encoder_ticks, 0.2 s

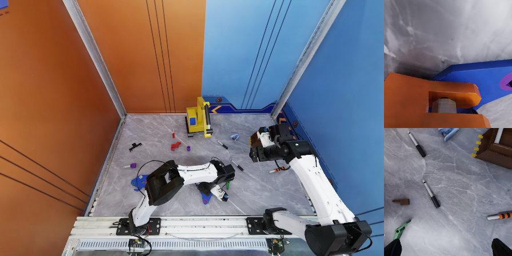R joints 6 67 70 -65 -1 -2, 266 -273 217, 46 6 -88, 14 -99 0, 91. L joints -66 120 87 -63 -9 59, 174 -9 22, 11 19 -98, -82 57 2, 43. Camera -128 55 874, 65 0 -76, 0 -100 0
2121,2812,2845,1308,2037,2025,91,1300,3413,3036,1326,1945,2717,43

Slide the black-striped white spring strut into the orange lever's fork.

2121,2812,2845,1308,2037,2025,92,1304,3395,3035,1321,1937,2716,43
